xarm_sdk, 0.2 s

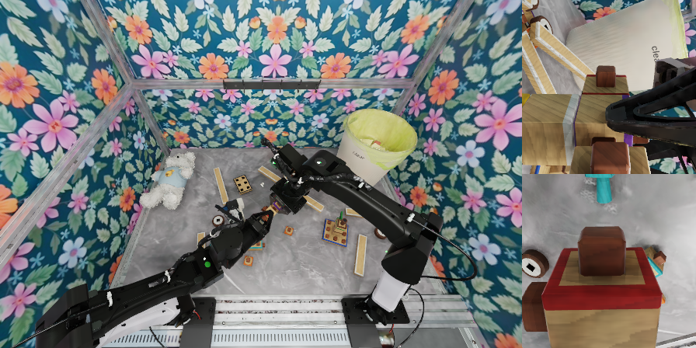R 268 7 231, 6 36 -93, -67 -68 -31, 31. L 236 37 228, 75 -64 -17, -8 -34 94, 31. Camera -46 62 799, 62 0 -78, 0 -100 0
right.set_servo_cartesian([267.6, 6.8, 231.0, -161.8, 11.3, -40.7])
right.set_gripper_position(291)
left.set_servo_cartesian([236.0, 36.9, 228.4, 100.6, -17.9, 46.2])
left.set_gripper_position(288)

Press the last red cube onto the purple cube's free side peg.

right.set_servo_cartesian([267.2, 6.5, 234.0, -161.3, 11.5, -40.6])
right.set_gripper_position(0)
left.set_gripper_position(0)
